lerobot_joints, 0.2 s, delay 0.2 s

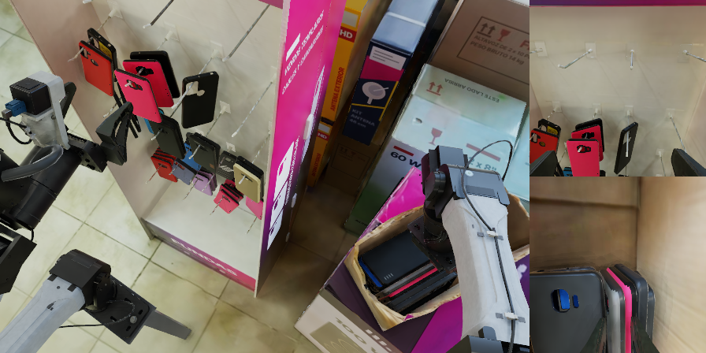R joints 23 126 111 -82 19 53, 390 -205 94, 3 -35 -94, -48 -83 29, 22. L joints 9 22 42 -21 -2 0, 225 351 352, 98 19 -2, 19 -98 -1, 92. Camera 65 -33 809, 37 24 -90, 54 -84 0
{"right_j1.pos": 23.2, "right_j2.pos": 125.8, "right_j3.pos": 111.0, "right_j4.pos": -81.8, "right_j5.pos": 19.2, "right_j6.pos": 52.7, "right_grip.pos": 24, "left_j1.pos": 8.7, "left_j2.pos": 22.2, "left_j3.pos": 42.0, "left_j4.pos": -20.8, "left_j5.pos": -2.2, "left_j6.pos": 0.3, "left_grip.pos": 100}

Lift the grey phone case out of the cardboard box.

{"right_j1.pos": 23.6, "right_j2.pos": 128.1, "right_j3.pos": 112.4, "right_j4.pos": -82.6, "right_j5.pos": 19.2, "right_j6.pos": 53.1, "right_grip.pos": 18, "left_j1.pos": 8.7, "left_j2.pos": 22.2, "left_j3.pos": 42.0, "left_j4.pos": -20.8, "left_j5.pos": -2.2, "left_j6.pos": 0.3, "left_grip.pos": 100}
